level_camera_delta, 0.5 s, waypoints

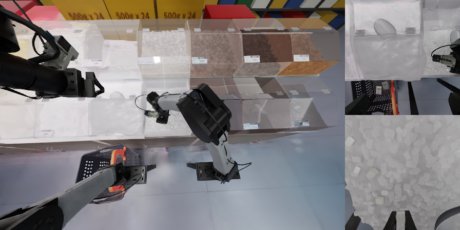R -58 615 256, -5 100 4, 15 -4 99, 12. L -281 255 213, -1 88 48, 100 0 3, 92. Camera 570, 1 90 43, 100 -1 0

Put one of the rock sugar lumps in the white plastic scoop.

R521484535518492504495 L500500500
